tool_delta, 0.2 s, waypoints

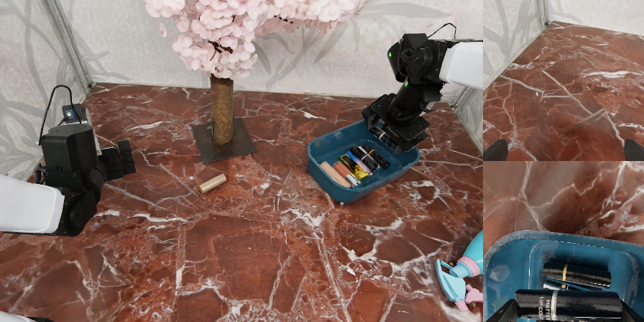R 338 463 497, 8 96 27, 56 18 -81, 75. L -291 449 427, -28 41 87, 95 1 30, 96. Camera 541, 1 74 67, 100 -2 0

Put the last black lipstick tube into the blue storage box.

R509507537496501511459 L500500500
